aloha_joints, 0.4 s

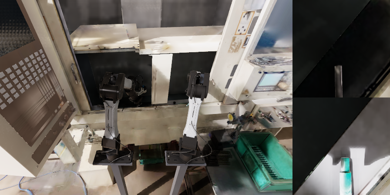R joints -14 129 101 -46 10 29, 475 -346 182, 23 -24 -94, -70 -71 1, 31. L joints -10 114 74 -29 14 31, 428 78 175, 31 -30 -90, -69 -72 0, 29. Camera -405 5 903, 78 1 -63, 1 -100 -1
[-0.173, 1.990, 1.296, -0.498, 0.241, 0.540, 0.31, -0.250, 2.247, 1.761, -0.799, 0.170, 0.504, 0.34]

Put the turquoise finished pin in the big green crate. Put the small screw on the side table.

[-0.184, 2.055, 1.290, -0.417, 0.229, 0.508, 0.30, -0.263, 2.300, 1.741, -0.729, 0.163, 0.485, 0.34]
